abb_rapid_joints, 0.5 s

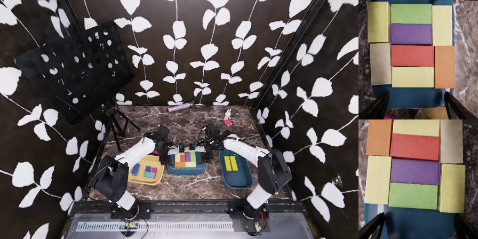R joints 31 99 69 -46 -25 -60, 273 -61 84, -3 48 -88, 100 5 0, 92. L joints -27 90 63 -48 23 61, 257 98 88, 0 -45 -89, -100 2 -1, 81. Camera -101 71 899, 62 -2 -78, -1 -100 2
T_ROB_R: MoveAbsJ [30.5,98.8,69.0,-46.0,-24.9,-59.8], vmax, fine, tool0;
T_ROB_R: g_MoveTo 92.0;
T_ROB_L: MoveAbsJ [-26.6,90.4,63.0,-48.1,22.9,61.5], vmax, fine, tool0;
T_ROB_L: g_MoveTo 81.4;

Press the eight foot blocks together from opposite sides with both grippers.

T_ROB_R: MoveAbsJ [31.3,98.3,68.6,-44.7,-24.8,-58.3], vmax, fine, tool0;
T_ROB_R: g_MoveTo 93.3;
T_ROB_L: g_MoveTo 80.9;
